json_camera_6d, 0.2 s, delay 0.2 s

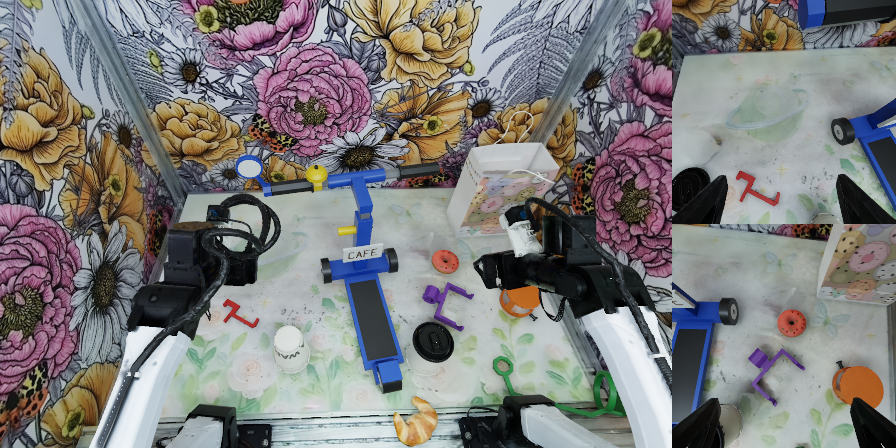R 342 79 711, -14 -2 99, 98 -15 14, 94. L -208 63 708, 10 -21 97, 100 4 -9, 80. Camera 860, 0 -64 -77
{"right": {"position": [0.342, 0.079, 0.711], "rotation": [-0.149, -0.988, -0.046, 0.978, -0.154, 0.139], "gripper": 0.094}, "left": {"position": [-0.208, 0.063, 0.708], "rotation": [0.015, -0.977, -0.211, 0.995, 0.035, -0.090], "gripper": 0.080}}

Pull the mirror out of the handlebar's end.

{"right": {"position": [0.342, 0.079, 0.711], "rotation": [-0.149, -0.988, -0.049, 0.978, -0.155, 0.139], "gripper": 0.094}, "left": {"position": [-0.191, 0.008, 0.724], "rotation": [-0.192, -0.850, -0.491, 0.981, -0.171, -0.088], "gripper": 0.062}}
